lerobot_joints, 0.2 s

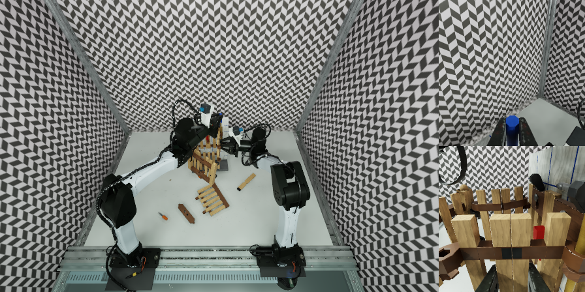R joints 11 115 72 45 -73 3, 433 -56 237, 11 99 0, 99 -11 -2, 25. L joints -36 108 92 21 5 1, 469 -56 379, 75 -66 6, -66 -75 -1, 11. Camera -113 -59 887, 63 1 -77, 0 -100 -1
{"right_j1.pos": 11.0, "right_j2.pos": 115.0, "right_j3.pos": 71.9, "right_j4.pos": 45.2, "right_j5.pos": -73.1, "right_j6.pos": 2.8, "right_grip.pos": 27, "left_j1.pos": -36.0, "left_j2.pos": 107.5, "left_j3.pos": 91.7, "left_j4.pos": 20.7, "left_j5.pos": 4.9, "left_j6.pos": 1.0, "left_grip.pos": 12}

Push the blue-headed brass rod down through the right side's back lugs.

{"right_j1.pos": 11.0, "right_j2.pos": 115.0, "right_j3.pos": 71.9, "right_j4.pos": 45.2, "right_j5.pos": -73.1, "right_j6.pos": 2.8, "right_grip.pos": 0, "left_j1.pos": -35.9, "left_j2.pos": 108.6, "left_j3.pos": 89.6, "left_j4.pos": 20.1, "left_j5.pos": 4.4, "left_j6.pos": 0.8, "left_grip.pos": 10}
